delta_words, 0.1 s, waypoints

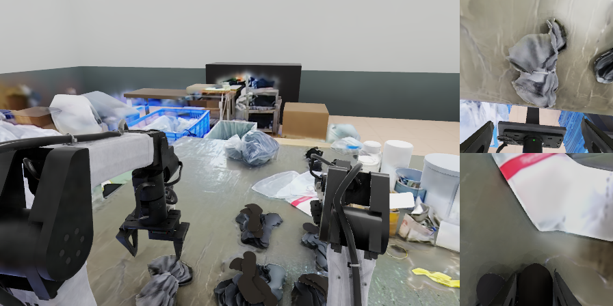R 292 514 718, 3 81 59, 100 -7 4, 36. L -159 414 462, 0 100 0, 100 0 -9, 92. Camera 560, 0 37 93, 100 0 0

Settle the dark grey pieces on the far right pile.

R right 3 down 3 near 6 cw 1 open 16 L right 0 tipaway 0 open 1
